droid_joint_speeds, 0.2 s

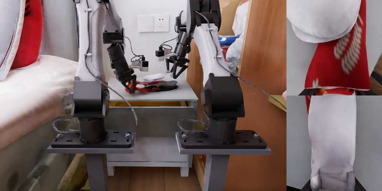R joints 2 141 131 -83 -18 -112, 461 -89 66, -7 32 -95, 93 38 5, 55. L joints -2 110 72 -43 19 63, 369 102 27, 12 -31 -94, -92 -40 2, 55. Camera -416 13 285, 94 4 -35, 4 -100 -2

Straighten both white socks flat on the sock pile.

[0.00, 0.01, 0.04, -0.03, -0.01, 0.00, 0.72, 0.00, 0.00, 0.00, 0.00, 0.00, 0.00, 0.85]
